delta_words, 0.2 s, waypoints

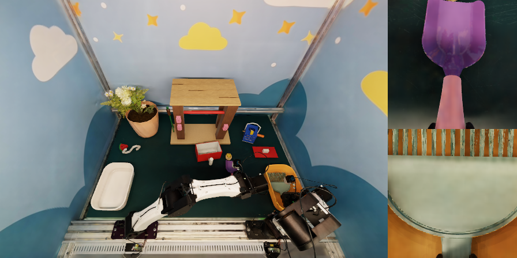R 500 865 254, 1 90 44, 100 -2 1, 22. L 226 797 315, 8 83 56, 100 -7 -5, 22. Camera 884, 2 77 64, 100 -2 0

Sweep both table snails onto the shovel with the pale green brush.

R left 4 down 1 away 1 tipleft 1 close 17 L left 3 down 3 tipaway 1 tipleft 2 close 18
